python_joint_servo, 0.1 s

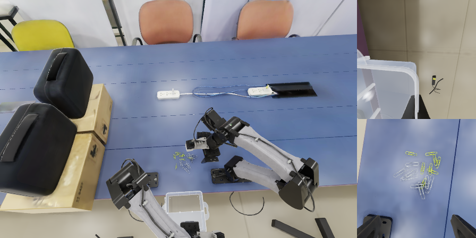R joints 37 51 42 -66 -22 -58, 88 -78 113, -5 44 -90, 99 14 1, 92. L joints -139 106 79 -67 -12 -49, -217 -11 68, 20 -12 -97, -98 0 -20, 2. Camera -182 19 835, 54 0 -84, -5 -100 -3
right.servo_j([0.646, 0.888, 0.728, -1.154, -0.385, -1.010])
right.gripper.move(0.092)
left.servo_j([-2.424, 1.848, 1.385, -1.170, -0.210, -0.854])
left.gripper.move(0.002)

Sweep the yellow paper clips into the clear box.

right.servo_j([0.701, 0.881, 0.699, -1.125, -0.381, -0.970])
left.servo_j([-2.450, 1.872, 1.443, -1.192, -0.202, -0.875])
left.gripper.move(0.000)
